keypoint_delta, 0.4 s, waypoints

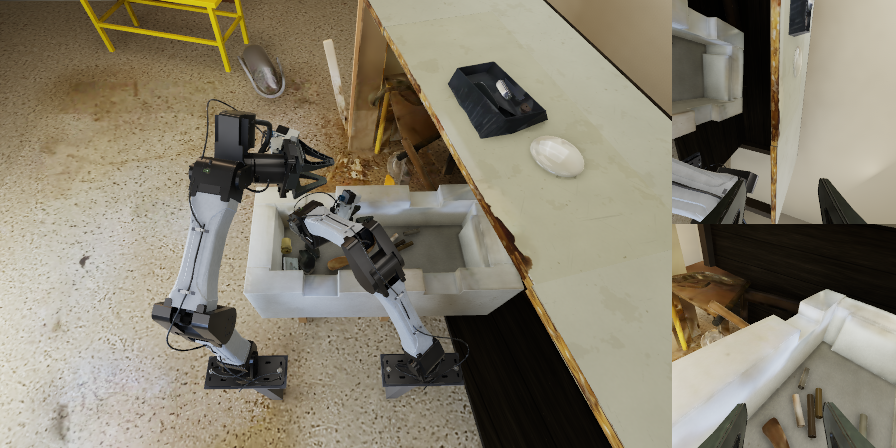R 83 866 559, 79 23 57, 61 -17 -77, 54. L -22 549 458, 93 29 20, 28 -96 11, 52. Camera 1181, 0 86 52, 100 0 0

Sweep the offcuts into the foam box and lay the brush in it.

R504497495497505502502507494 L500500500501495500499504499
